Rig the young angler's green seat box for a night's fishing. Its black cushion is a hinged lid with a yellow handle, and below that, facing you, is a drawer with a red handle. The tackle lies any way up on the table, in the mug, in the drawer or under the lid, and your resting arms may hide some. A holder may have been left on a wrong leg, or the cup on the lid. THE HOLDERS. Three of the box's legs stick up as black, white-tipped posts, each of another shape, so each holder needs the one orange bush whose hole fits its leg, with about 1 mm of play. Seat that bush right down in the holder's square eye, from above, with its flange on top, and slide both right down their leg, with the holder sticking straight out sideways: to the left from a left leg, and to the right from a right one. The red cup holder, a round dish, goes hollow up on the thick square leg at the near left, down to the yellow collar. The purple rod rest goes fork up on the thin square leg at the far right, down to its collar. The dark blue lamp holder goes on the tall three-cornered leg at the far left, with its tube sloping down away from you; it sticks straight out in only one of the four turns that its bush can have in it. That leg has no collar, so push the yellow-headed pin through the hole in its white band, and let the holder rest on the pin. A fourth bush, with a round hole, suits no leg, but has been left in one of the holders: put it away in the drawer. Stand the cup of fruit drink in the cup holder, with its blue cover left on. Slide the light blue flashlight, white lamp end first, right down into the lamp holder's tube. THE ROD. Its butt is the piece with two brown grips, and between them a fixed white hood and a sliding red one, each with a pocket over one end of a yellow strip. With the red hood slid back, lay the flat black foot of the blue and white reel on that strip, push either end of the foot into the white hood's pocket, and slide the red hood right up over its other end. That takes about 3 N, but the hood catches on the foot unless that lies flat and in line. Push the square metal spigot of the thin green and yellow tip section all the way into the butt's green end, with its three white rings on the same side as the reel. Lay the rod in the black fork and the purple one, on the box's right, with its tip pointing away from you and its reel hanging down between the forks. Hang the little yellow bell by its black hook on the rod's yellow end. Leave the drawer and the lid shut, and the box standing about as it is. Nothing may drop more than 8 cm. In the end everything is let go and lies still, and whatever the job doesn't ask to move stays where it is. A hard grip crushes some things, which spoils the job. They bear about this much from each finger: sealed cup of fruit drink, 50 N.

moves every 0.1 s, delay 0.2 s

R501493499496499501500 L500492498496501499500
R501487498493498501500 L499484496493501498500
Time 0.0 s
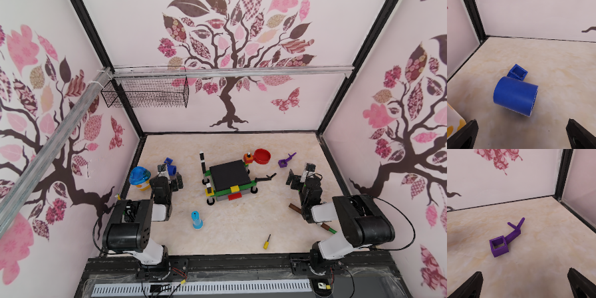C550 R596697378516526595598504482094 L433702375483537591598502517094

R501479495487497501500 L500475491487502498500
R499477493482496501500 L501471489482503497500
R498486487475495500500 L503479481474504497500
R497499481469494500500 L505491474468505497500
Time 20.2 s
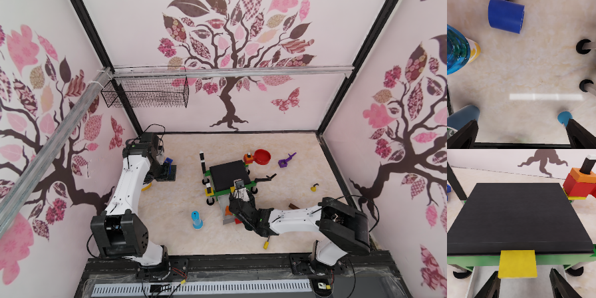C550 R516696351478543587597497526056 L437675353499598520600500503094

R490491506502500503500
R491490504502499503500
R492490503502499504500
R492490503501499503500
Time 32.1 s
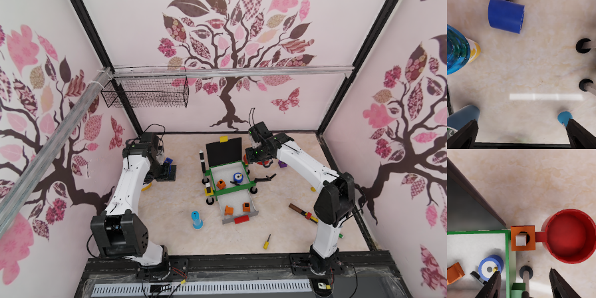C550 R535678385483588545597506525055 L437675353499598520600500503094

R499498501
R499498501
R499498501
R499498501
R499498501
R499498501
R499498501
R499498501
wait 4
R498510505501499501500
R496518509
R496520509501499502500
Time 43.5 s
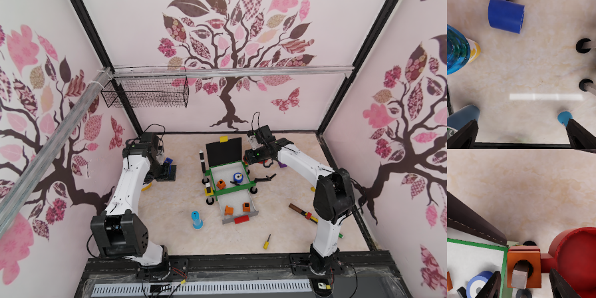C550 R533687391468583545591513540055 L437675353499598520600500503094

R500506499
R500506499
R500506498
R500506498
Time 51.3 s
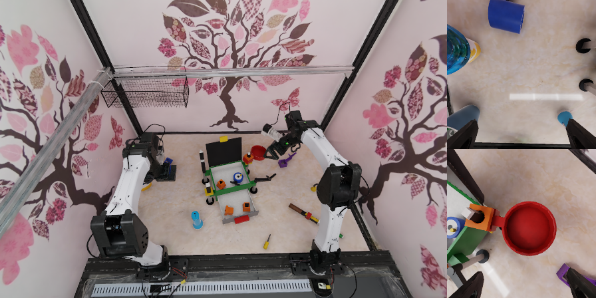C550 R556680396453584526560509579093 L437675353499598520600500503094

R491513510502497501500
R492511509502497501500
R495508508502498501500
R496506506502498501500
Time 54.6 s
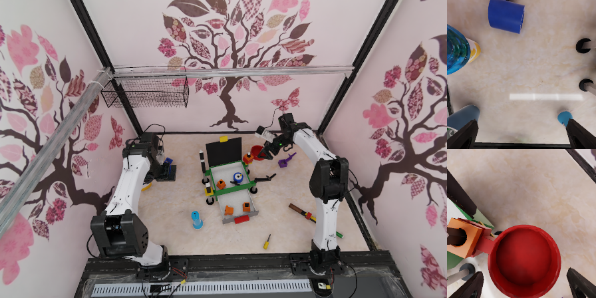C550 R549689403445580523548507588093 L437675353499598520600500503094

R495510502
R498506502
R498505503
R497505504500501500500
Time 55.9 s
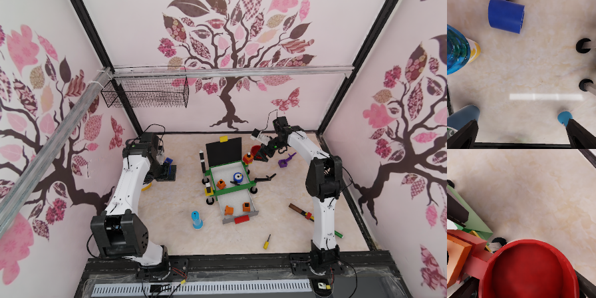C550 R544695404444580522547509588093 L437675353499598520600500503094

R501499501
R502499501
hold
hold
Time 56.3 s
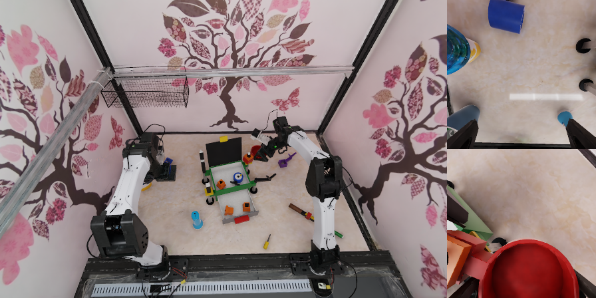C550 R544695404444580522548509587093 L437675353499598520600500503094

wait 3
R501499501501500500460
R501499501501500500460
R499499499500500501460
R499499499500500501460
R499499499500500501460
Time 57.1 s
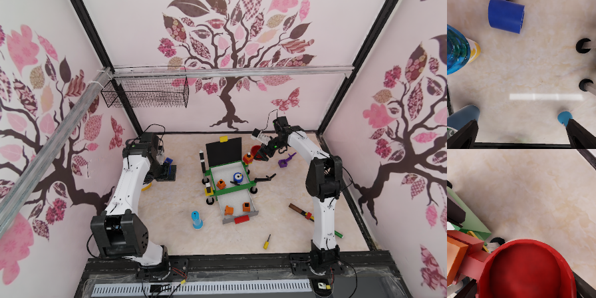C550 R545695405445580522548509587086 L437675353499598520600500503094

hold
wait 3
R500496499501499500490
R500493499502499499490
R500490499
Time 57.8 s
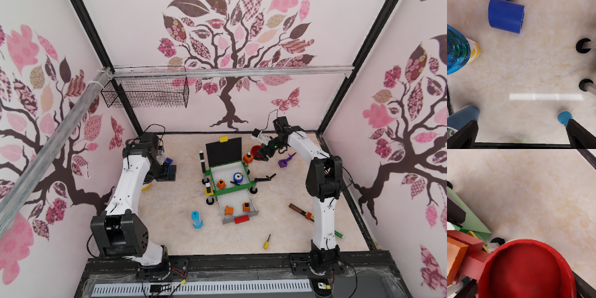C550 R545695405445580522548509587086 L437675353499598520600500503094

R500488499502500498490
R500485499503500497490
R501482499504500496490
R501479500505500495490
R501477500506500495490
R501475500506500495490
R501474500506499496490
R501472500507499494490
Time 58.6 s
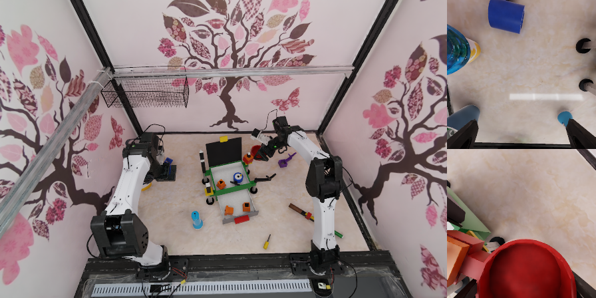C550 R545695405447581523549507587086 L437675353499598520600500503094

R501469501508499493490
R501469501508499494490
R500468501507499495490
R501468500506499497490
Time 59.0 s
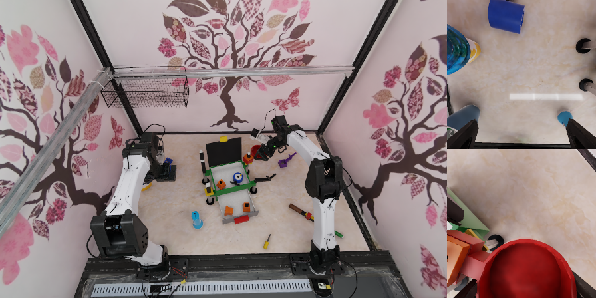C550 R545694405451584524549504587086 L437675353499598520600500503094

R500469500505499498490
R500471500504498498490
R500473500504498499490
R499476500503498499490
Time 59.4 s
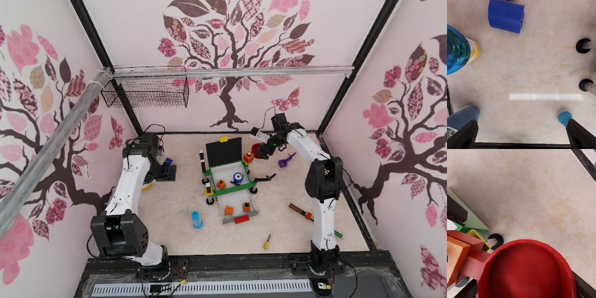C550 R545690405453585525549502587086 L437675353499598520600500503094

R500500500500500500490
R500500500
hold
R500497501
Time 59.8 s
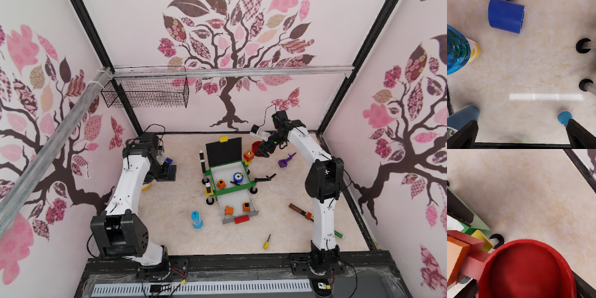C550 R545688405453584526549501587086 L437675353499598520600500503094

R500496501
R500496501
R499493501
R499490501503499500490
R499487502504500500490
R499485502504500500490
R499482501504500500490
R499479501504500500490
R499477501503500500490
R499475501
R499476500
R499481499
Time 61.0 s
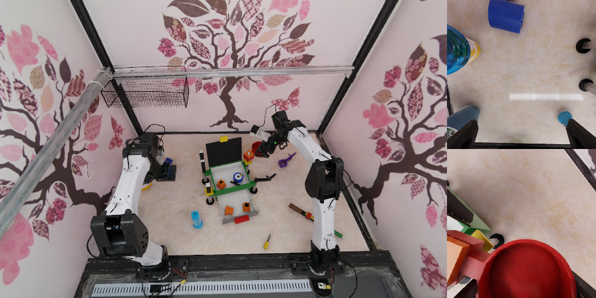C550 R545687405453584526549501587086 L437675353499598520600500503094

R500482498
R499482500
R499482500
R499484500
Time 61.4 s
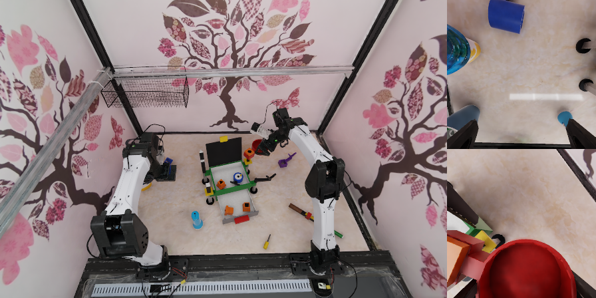C550 R545683405453584527549500587086 L437675353499598520600500503094

R499487499
R499489499
R499489499
R499490500
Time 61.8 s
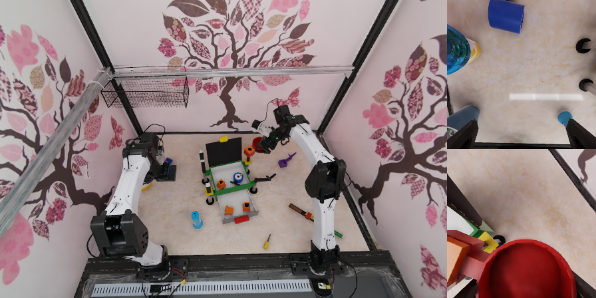C550 R545679405452583528549499587086 L437675353499598520600500503094

R499491500
R499493500
R499496500
R499495500
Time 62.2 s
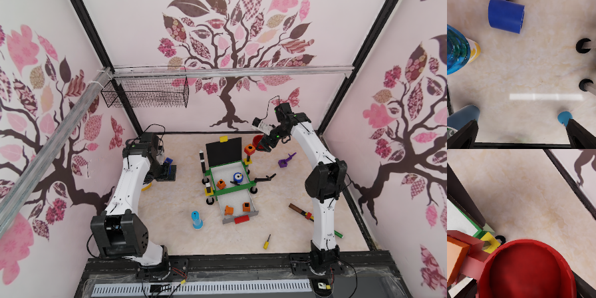C550 R545675405452583529549498587086 L437675353499598520600500503094

R500495499
R499496499
R499498500
hold
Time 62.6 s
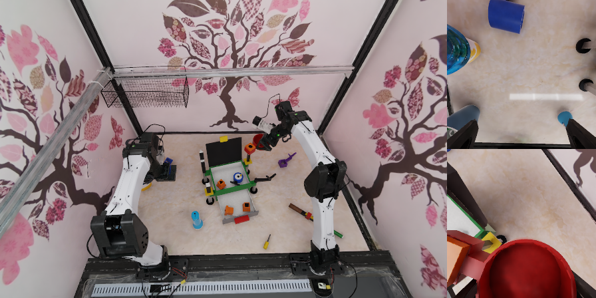C550 R545673404452583529549498587086 L437675353499598520600500503094

R499505502
R498507503
R498508503
R498507503
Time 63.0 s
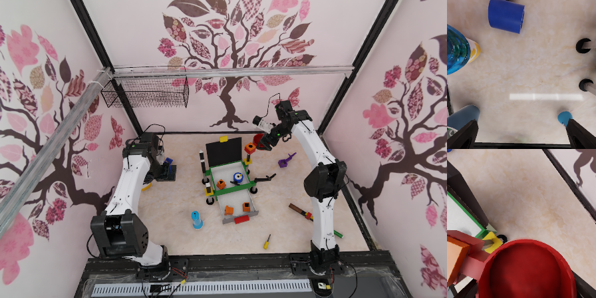C550 R546673404452583528549499587086 L437675353499598520600500503094

R499507503
R498505503
R498505503
R498505503
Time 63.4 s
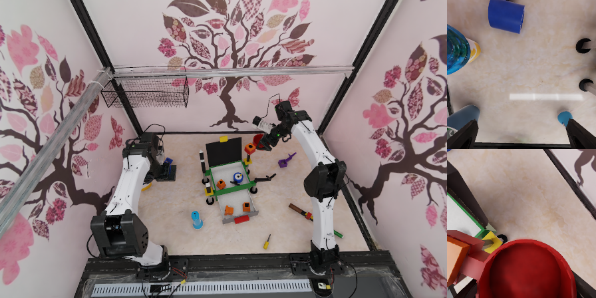C550 R546673404452583528549499587086 L437675353499598520600500503094

R498505503
R499505503
R499504502
R499501502
R500498501
R500498501
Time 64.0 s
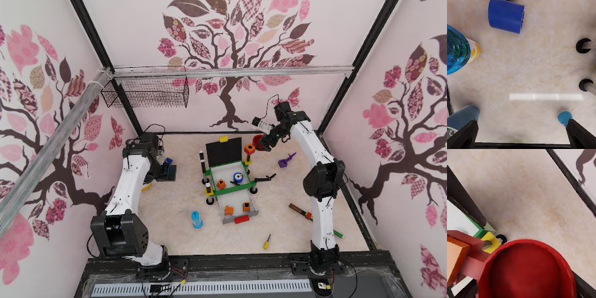C550 R545675405453584527549499587086 L437675353499598520600500503094

R500498501
R500498501
R500498501
R500498501
R500498501
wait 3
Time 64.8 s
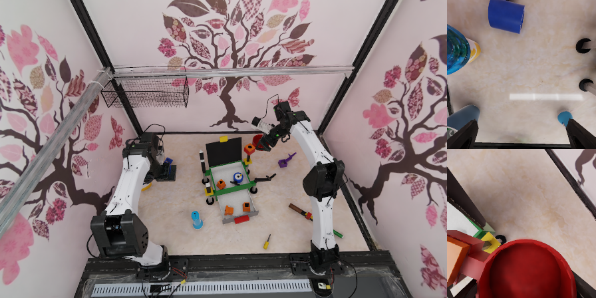C550 R545675405453584528549499587086 L437675353499598520600500503094

hold
R511488499
R522476499
R534475493499500501490
R545482485497501501490
R548493476494500501490
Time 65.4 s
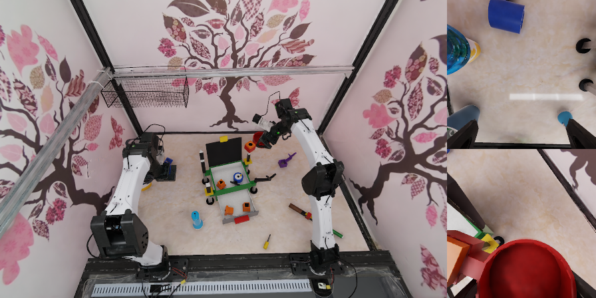C550 R547670407453582531549496587086 L437675353499598520600500503094

R546494477497499501490
R542489481502498502490
R538488485505498502490
R537496489506498502490
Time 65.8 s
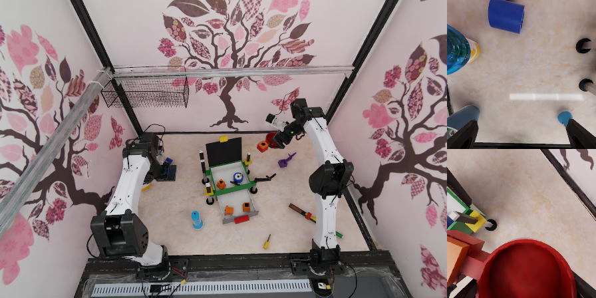C550 R563672405455585528553501585086 L437675353499598520600500503094

R535504491506498502490
R534510491505498502490
R533511492506498502490
R533510493506498502490
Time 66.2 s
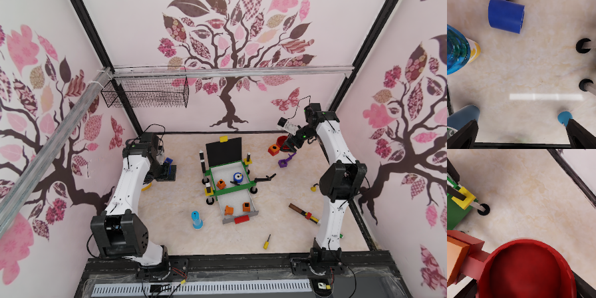C550 R576676402456585528555501583086 L437675353499598520600500503094

R533508493507498502490
R521499494507497502490
R520501493506497502490
R522504493505497502490
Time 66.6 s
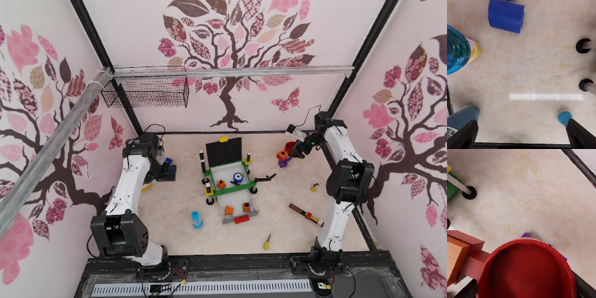C550 R588685401457585529557501582086 L437675353499598520600500503094

R527511490504498502490
R523508490503499502490
R523511490502499502490
R523514491502498502490
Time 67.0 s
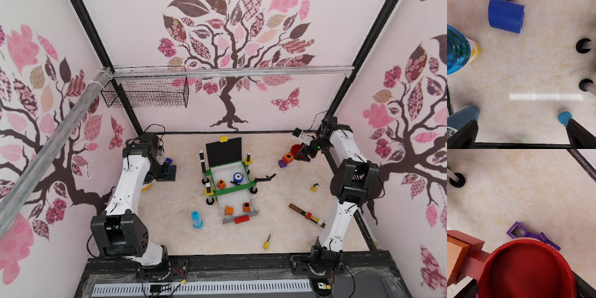C550 R596690401457585531557499582086 L437675353499598520600500503094

R526521490501498502490
R522521490499499503490
R524527489498499503490
R523531489497498503490
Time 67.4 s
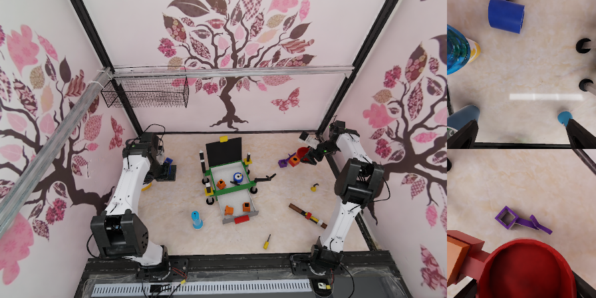C550 R605694400459585534558496581086 L437675353499598520600500503094

R525534487497498503490
R519527488497499503490
R511528489498498504490
R504527490498498504490
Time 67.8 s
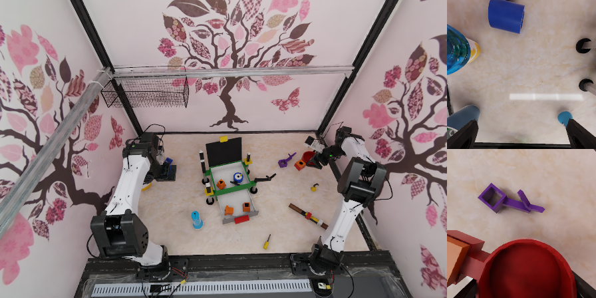C550 R615702399460585533559496580086 L437675353499598520600500503094

R502529491498498504490
R500526491497498505490
R500522491498499505490
R499518491499499504490
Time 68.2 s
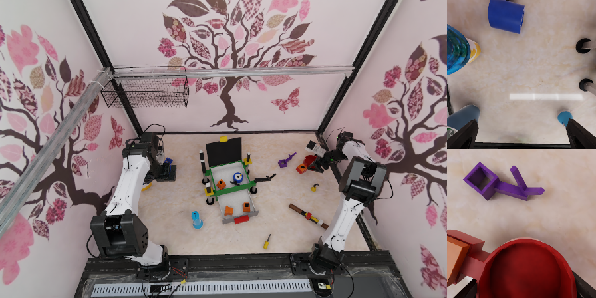C550 R618710398460586532559497581086 L437675353499598520600500503094

R497515490499499504490
R495515491498498505490
R496513491498499505490
R495515490498499505490
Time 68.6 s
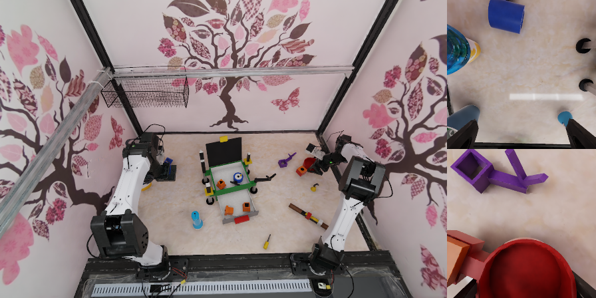C550 R619714399460586533559496581086 L437675353499598520600500503094

R495514490498499505490
R495513490498499505490
R495510490498499505490
R495508489497499505490
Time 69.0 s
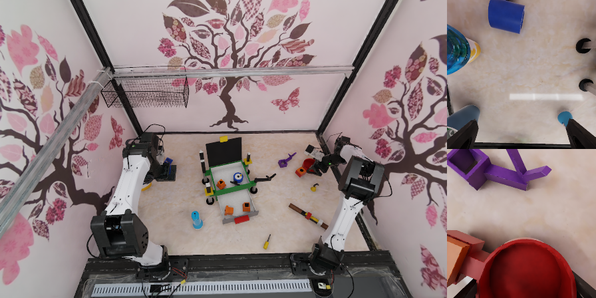C550 R619717399460586533559496581086 L437675353499598520600500503094

R495507488497499505490
R495506488497499505490
R495506488497499505490
R496505490497499504490
